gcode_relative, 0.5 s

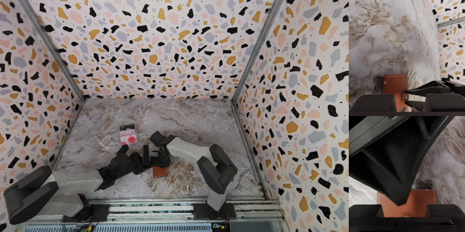R 218 -54 31, -7 37 -93, 99 13 -2, 18. L 203 6 66, 57 -68 -45, 6 -52 85, 9. Camera -123 -90 870, 64 -3 -77, -2 -100 2

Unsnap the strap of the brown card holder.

T1 G91 G1 X0.3 Y-0.5 Z0.0 A0.2 B0.0 C0.0 S6.1
T2 G91 G1 X0.6 Y0.4 Z0.2 A0.0 B0.0 C0.0 S9.0
